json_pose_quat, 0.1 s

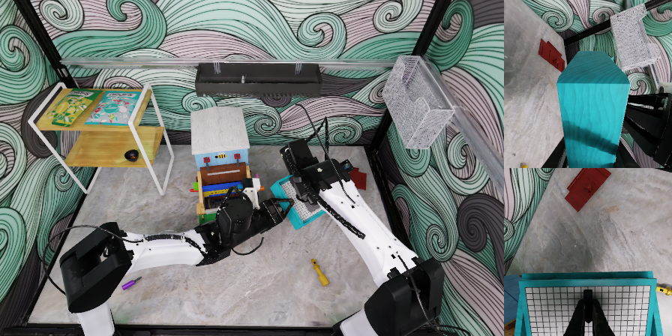R 342 -225 241, 52 -24 -82, -78 -51 -35, 8. L 308 -155 221, 60 -78 -17, -20 -35 92, 39. Camera -124 -68 885, 65 1 -76, 1 -100 0
{"right": {"position": [0.342, -0.225, 0.241], "rotation": [0.036, -0.815, 0.494, -0.300], "gripper": 0.008}, "left": {"position": [0.308, -0.155, 0.221], "rotation": [0.560, 0.759, 0.104, 0.317], "gripper": 0.039}}

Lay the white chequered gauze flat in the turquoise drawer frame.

{"right": {"position": [0.343, -0.219, 0.232], "rotation": [0.040, -0.815, 0.493, -0.300], "gripper": 0.000}, "left": {"rotation": [0.560, 0.759, 0.103, 0.316], "gripper": 0.000}}
